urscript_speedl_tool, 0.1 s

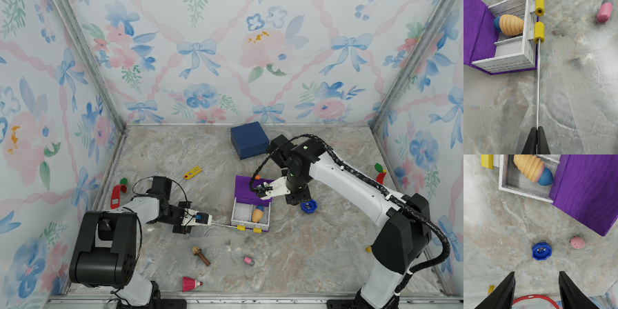R 187 727 413, 9 99 14, -10 -13 99, 46. L -98 841 378, 73 68 11, -15 31 -94, 3. Camera 881, 0 78 62, 100 0 0

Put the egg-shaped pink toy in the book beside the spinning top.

speedl(in_tool([-0.017, 0.043, 0.003, -0.02, -0.04, 0.70]), a=5) # right
rq_move(112) # right
speedl(in_tool([0.000, 0.000, 0.000, 0.00, 0.00, 0.00]), a=5) # left
rq_move(255) # left
